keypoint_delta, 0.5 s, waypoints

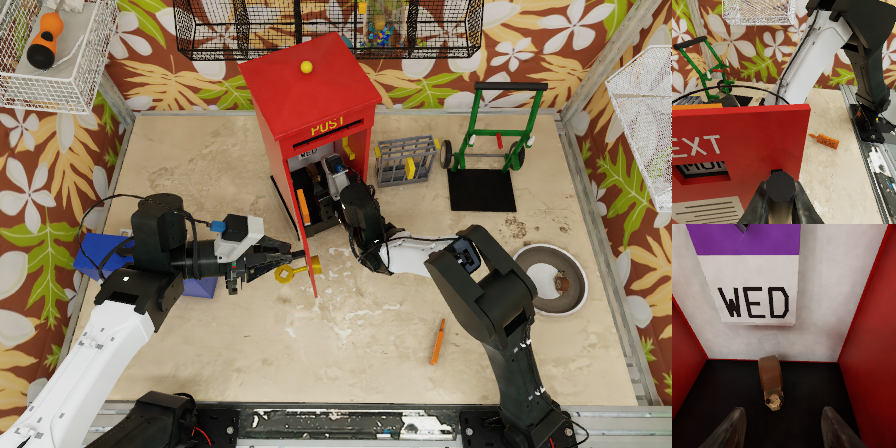R -35 774 499, -45 28 85, 89 1 46, 50. L -91 599 252, 97 21 16, 16 0 -99, 17. Camera 855, -1 89 45, 100 2 0

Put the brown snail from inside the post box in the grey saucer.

R480510532494500494483498496 L500500500499500506501500494
